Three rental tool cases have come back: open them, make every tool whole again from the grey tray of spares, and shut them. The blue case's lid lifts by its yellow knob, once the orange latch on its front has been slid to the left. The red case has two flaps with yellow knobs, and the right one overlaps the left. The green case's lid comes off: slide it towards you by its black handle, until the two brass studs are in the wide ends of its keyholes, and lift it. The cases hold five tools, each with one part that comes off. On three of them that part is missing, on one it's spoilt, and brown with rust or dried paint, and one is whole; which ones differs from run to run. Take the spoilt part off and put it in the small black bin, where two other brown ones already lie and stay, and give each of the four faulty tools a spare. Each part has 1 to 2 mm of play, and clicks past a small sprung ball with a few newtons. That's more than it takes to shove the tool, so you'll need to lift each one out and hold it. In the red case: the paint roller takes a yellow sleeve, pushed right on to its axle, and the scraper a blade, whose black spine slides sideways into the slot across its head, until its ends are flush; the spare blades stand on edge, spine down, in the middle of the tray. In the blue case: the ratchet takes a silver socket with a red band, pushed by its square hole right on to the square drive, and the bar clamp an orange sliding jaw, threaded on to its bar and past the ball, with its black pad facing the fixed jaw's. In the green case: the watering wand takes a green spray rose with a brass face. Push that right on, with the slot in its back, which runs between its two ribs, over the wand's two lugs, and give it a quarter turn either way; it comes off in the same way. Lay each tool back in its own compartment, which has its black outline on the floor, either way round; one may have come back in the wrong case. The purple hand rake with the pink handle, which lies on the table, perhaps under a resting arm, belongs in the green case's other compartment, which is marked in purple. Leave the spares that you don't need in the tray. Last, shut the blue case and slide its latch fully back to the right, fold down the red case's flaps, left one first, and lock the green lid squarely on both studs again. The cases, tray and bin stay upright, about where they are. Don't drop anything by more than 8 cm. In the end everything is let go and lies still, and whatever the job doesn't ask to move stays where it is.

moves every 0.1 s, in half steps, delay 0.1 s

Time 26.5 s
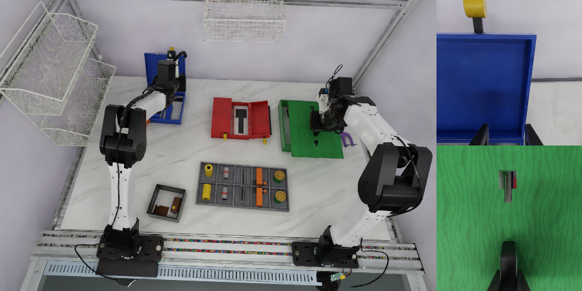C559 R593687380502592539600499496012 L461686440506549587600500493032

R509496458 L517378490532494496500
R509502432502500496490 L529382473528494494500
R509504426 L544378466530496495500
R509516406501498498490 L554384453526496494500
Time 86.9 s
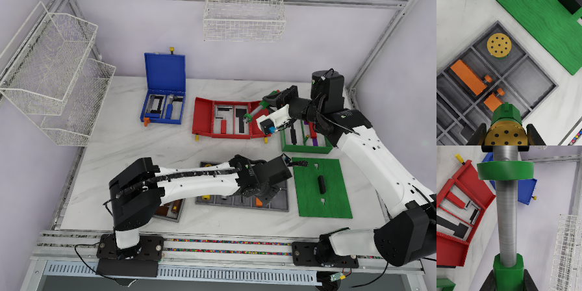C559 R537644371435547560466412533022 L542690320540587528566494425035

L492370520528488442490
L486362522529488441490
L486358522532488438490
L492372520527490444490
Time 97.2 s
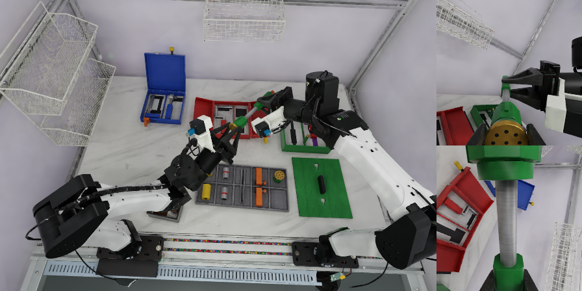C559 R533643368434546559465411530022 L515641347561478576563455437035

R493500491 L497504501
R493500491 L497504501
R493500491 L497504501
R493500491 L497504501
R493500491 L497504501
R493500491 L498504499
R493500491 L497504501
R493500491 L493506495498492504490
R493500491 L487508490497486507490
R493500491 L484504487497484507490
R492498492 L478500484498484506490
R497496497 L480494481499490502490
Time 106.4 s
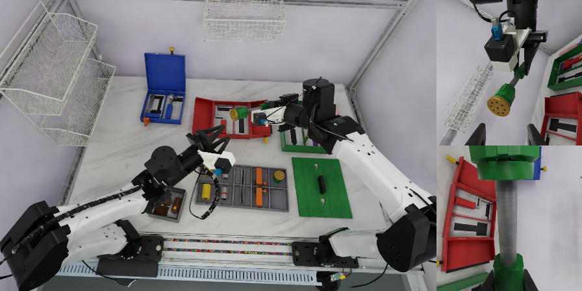C559 R539650371450552569496419559022 L508643344575491566538587468037

R558568516465556511490 L491550557461468473500
R559574514463556511490 L493554560460466472500
R559580514461556510490 L494550560460466471500
R561584515459556509490 L498544562463464469500
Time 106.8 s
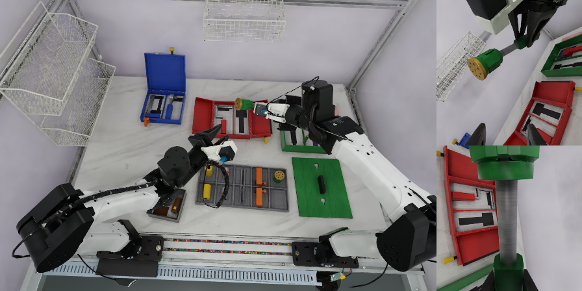C559 R545653373461557572517427567022 L507655353562501578551575458037

R561584515459556509490 L499536565464464468500
R561576515461556510490 L499538565465464470500
R558564516463556511490 L497544564462464471500
R558554517468556510490 L495556563459464474500
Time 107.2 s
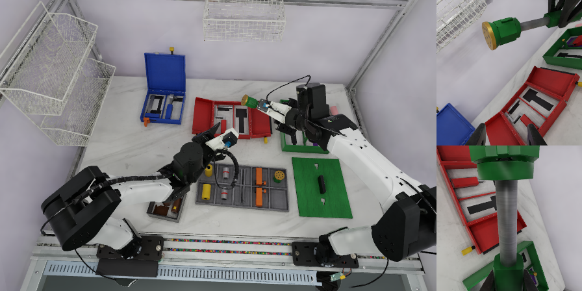C559 R550663374473568568538442572022 L507664362548511587567559456037

R558552517468556510490 L496566561457464478500
R557554513468554509490 L497572559455464479500
R556558510466554508490 L494574560455462479500
R555558508464554509490 L493576558454462481500
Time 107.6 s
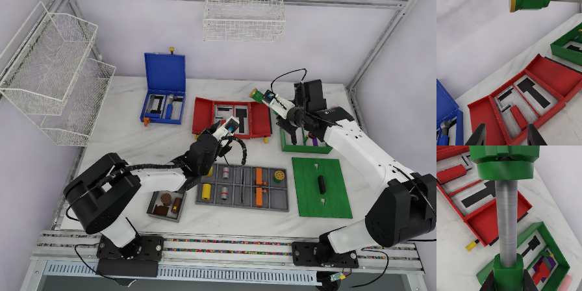C559 R556668377483575564559456568022 L508673370535524590580542458037

R555558508464554509490 L492576555454464481500
R556558506464552509490 L494576552453466483500
R555560503465552507490 L490576550455466483500
R556560501463552506490 L491576548455464483500
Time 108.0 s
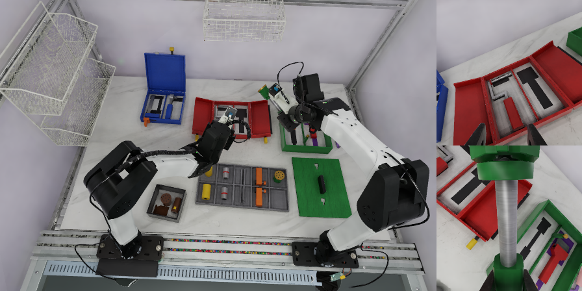C559 R561674380490583555577471557022 L509683380523540589591524466037

R554560501463552506490 L491578544455466483500
R555558499462552508490 L493580543452466485500
R554560494462550508490 L492580540452466485500
R553560492460550507490 L493580538450468484500
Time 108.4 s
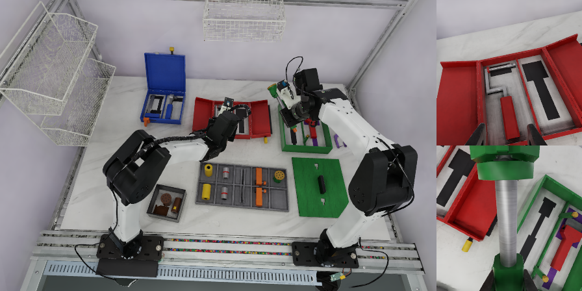C559 R566679383496590544590484541022 L509691388513554583597508479037

R550558490460548507490 L499566545459472485500
R542556487462542508490 L502552548468478489500
R536550482465534505490 L503538540477484493500
R536552480465536507490 L499530519484492498500
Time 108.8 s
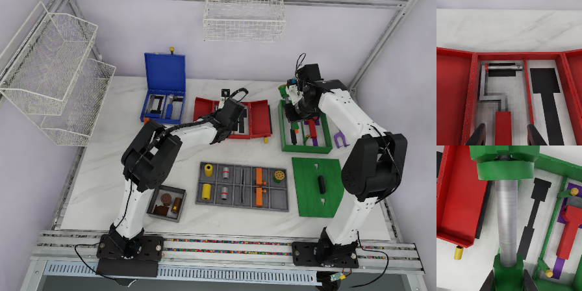C559 R571684385498594533598494521022 L510698398507565576600496494037

R537552483463536506490 L496526500487498501500
R535548484467530506490 L496522494490500504500
R532544485471524501490 L497518497492502503500
R528538484477516499490 L497516497492502503500
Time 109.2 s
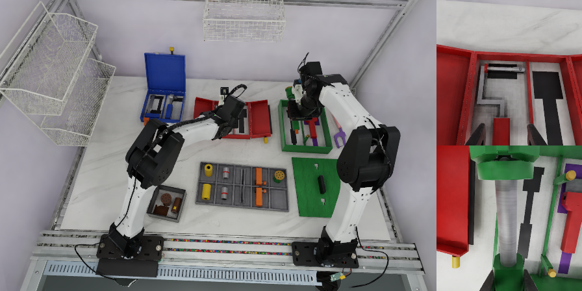C559 R575687387497597524600501505022 L510699400506567574600494497037

R526534489481512499490 L496514498494502504500
R525534491482508497490 L498512499494502504500
R527536492482508497490 L497508501
R527536492483508495490 L498504499
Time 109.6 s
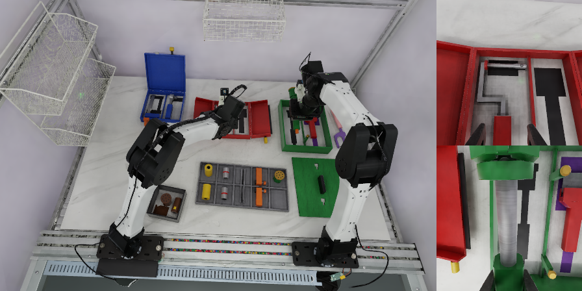C559 R576688388497598522600504499022 L510701399506569572600495497037

R527536492483508495490
R525534487483506495490
R522530483483502495490
R520530478483502495490
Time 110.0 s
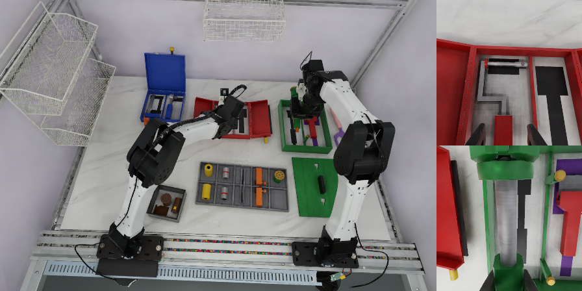C559 R577690390497598521600504495022 L510701399506570571600495497037

R517528479485500494490
R517528479485500494490
R519530480485500494490
R517528481485500494490
